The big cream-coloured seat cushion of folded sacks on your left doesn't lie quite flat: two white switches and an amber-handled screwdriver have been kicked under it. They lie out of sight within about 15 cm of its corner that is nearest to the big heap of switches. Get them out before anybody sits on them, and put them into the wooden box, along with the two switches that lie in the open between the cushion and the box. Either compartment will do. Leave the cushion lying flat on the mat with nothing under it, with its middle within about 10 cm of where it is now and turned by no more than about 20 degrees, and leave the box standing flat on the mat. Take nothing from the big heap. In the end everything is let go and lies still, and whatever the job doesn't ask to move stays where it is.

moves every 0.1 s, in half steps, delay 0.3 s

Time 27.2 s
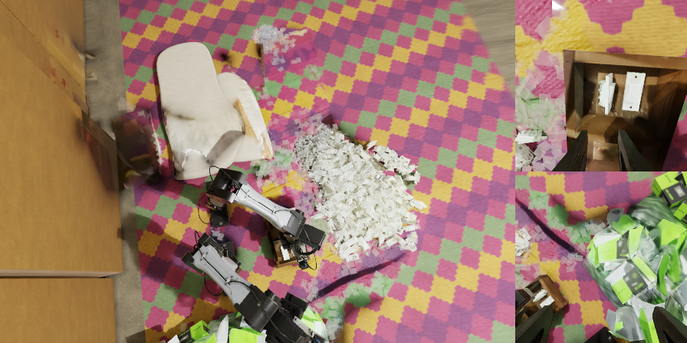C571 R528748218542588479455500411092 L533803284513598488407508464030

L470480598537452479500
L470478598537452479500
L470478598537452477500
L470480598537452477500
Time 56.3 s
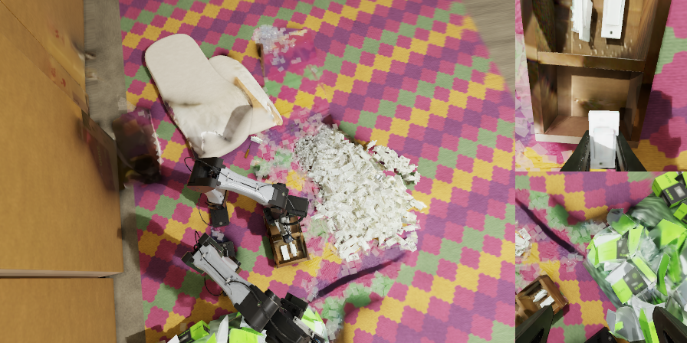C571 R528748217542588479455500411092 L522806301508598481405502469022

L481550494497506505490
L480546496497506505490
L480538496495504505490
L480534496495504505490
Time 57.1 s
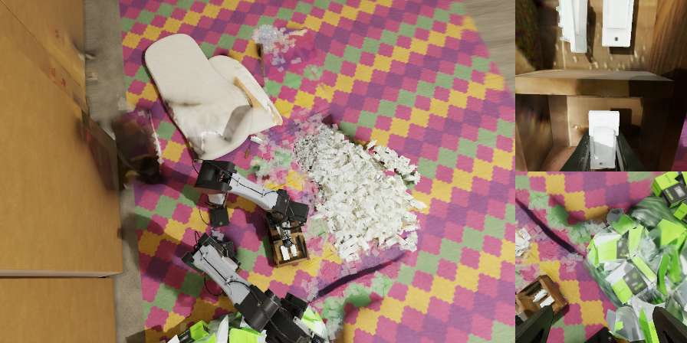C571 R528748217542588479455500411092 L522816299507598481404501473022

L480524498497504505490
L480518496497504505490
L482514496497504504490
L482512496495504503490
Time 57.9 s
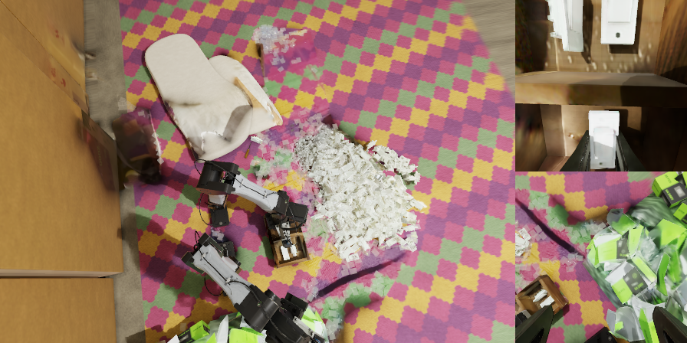C571 R528748217542588479455500411092 L521820300506598481404501473022

hold
hold
hold
hold
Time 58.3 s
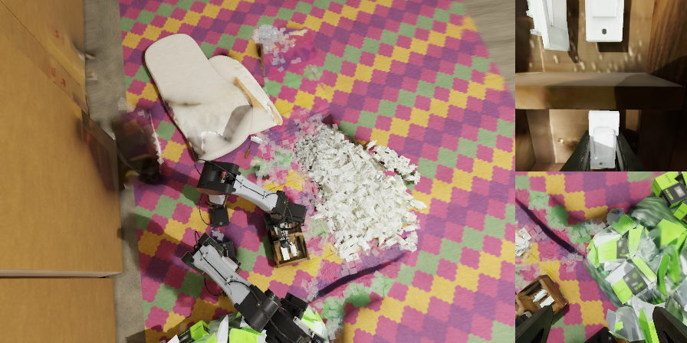C571 R528748217542588479455500411092 L520821299505598479403499474022

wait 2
L502498502500500500514
L502498500500500500508
L502498500500500500506
hold
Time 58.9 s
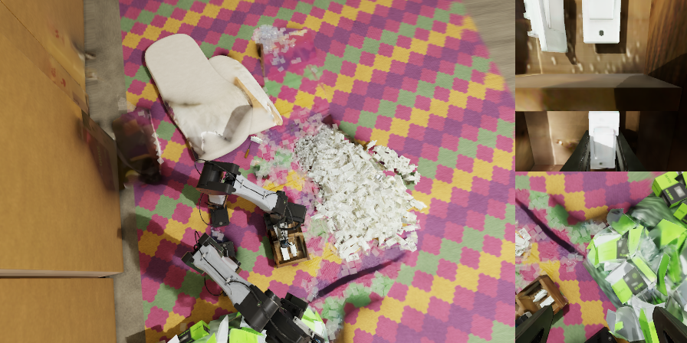C571 R528748217542588479455500411092 L519821299504598479403499475023

hold
hold
hold
L511484498501500496500
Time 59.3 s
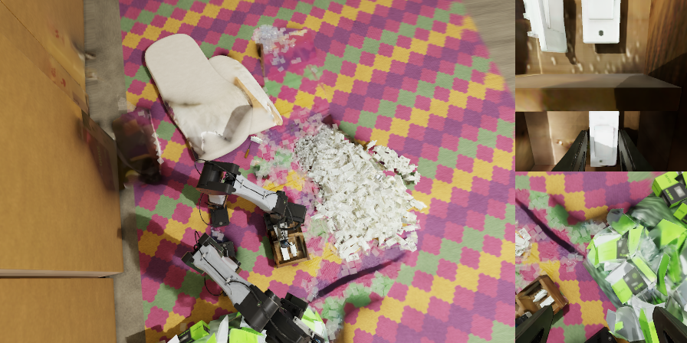C571 R528748217542588479455500411092 L519821299504598479403499475031

L519472496499500494500
L524442495500500492500
L528416493498500489500
L524400511498496489500
L516396530498492489500
L505428554500486492500
L504460570500484492500
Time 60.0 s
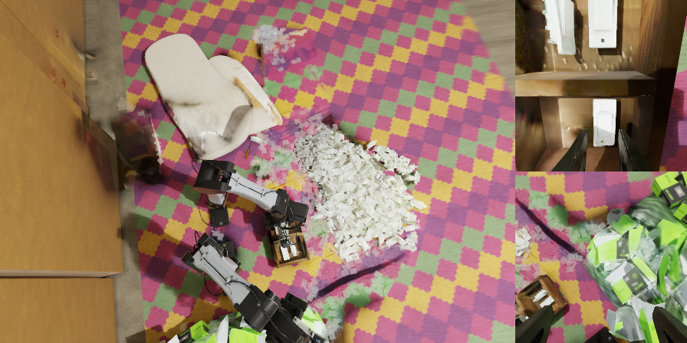C571 R528748217542588479455500411092 L520811299505598479403499475031

L494484580501484496500
L485496583500484500500
L477502581500486502500
L471508580499486504500
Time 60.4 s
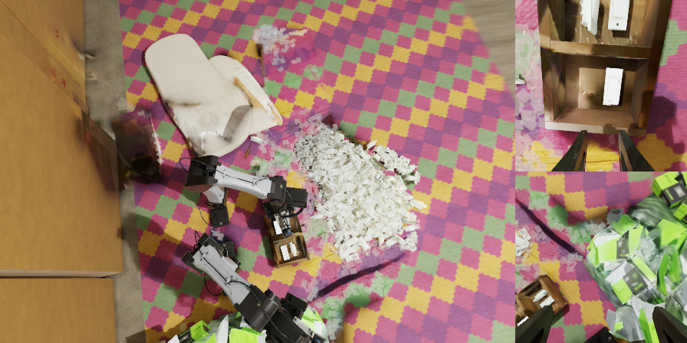C571 R528748217542588479455500411092 L520802308510597479406502466031

L470510578499488504500
L469510580499488504500
L470508578500488502500
L470508578500488502500
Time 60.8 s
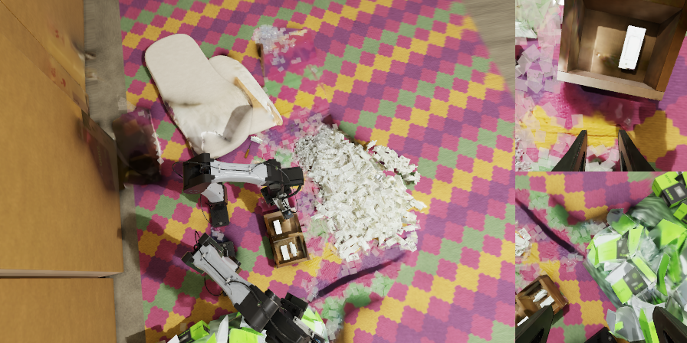C571 R528748217542588479455500411092 L518801325513597481411503454031

L470508576497488504500
L470508576497488504500
L474510576497488504500
L478508579497488504500
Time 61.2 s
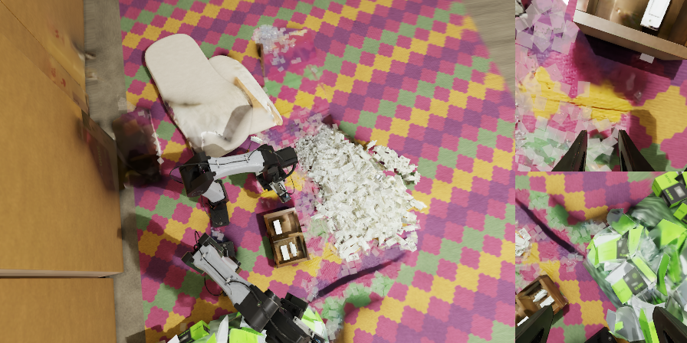C571 R528748217542588479455500411092 L514802339515597483417503444031

L483504582498488502500
L487500585500488500500
L487500585500488500500
L487500585500488502500
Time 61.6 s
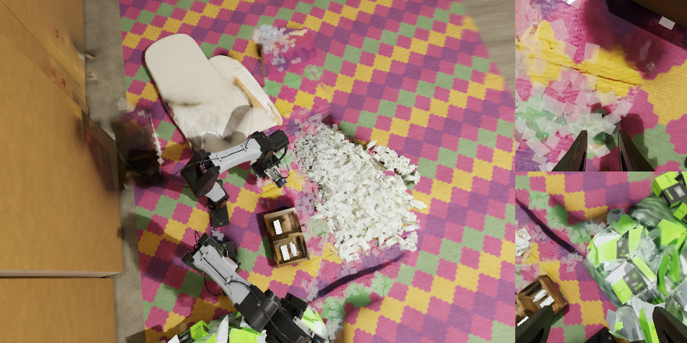C571 R528748217542588479455500411092 L509803352515597483424501435031

L486502587500486502500
L484504587500486502500
L482510588500486502500
L482514588500486502500
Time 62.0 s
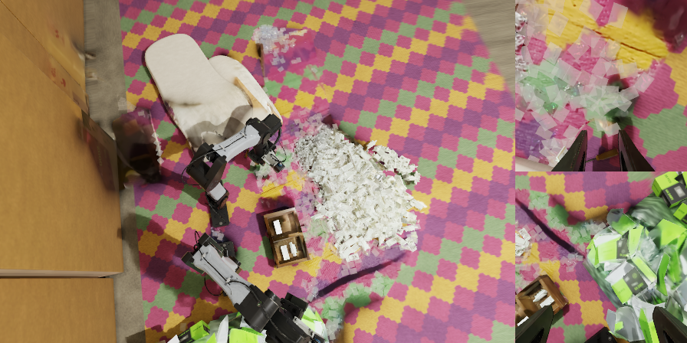C571 R528748217542588479455500411092 L506804364517597485430501429031

L482520586500484502500
L484520580500486502500
L490516561500490502500
L493516556502492500500
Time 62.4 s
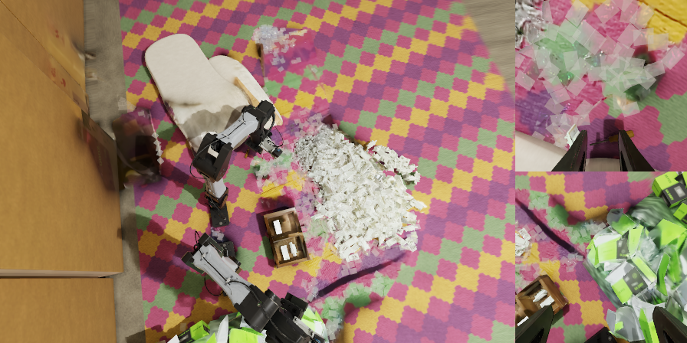C571 R528748217542588479455500411092 L502806379518597486438500421031

L494516550502492500500
L494518550502492502500
L495518544502494502500
L496514538502494502500
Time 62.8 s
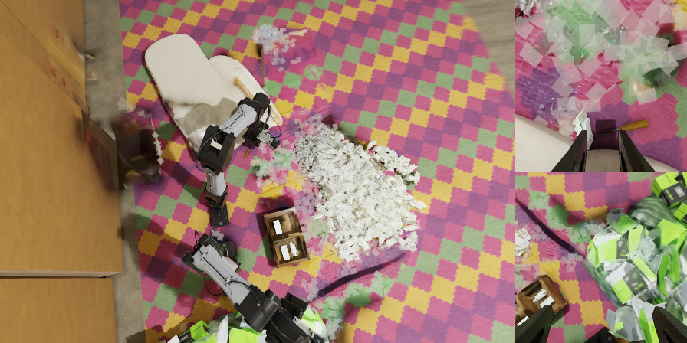C571 R528748217542588479455500411092 L500808386518597486442499418031

L495512534
L495512534502494502500
L496512532
L494514531
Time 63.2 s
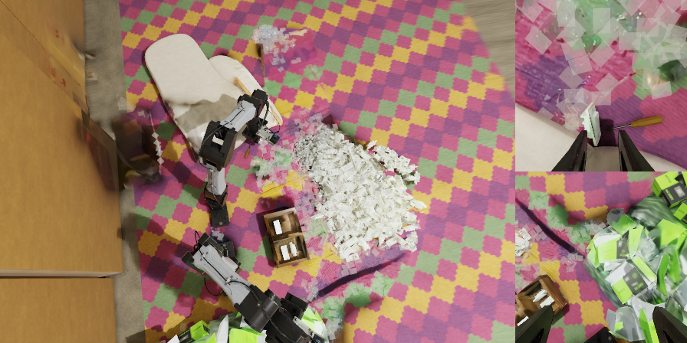C571 R528748217542588479455500411092 L499810391519597486445499416031

L494512529502496502500
L497510526
L498508520
L498508518
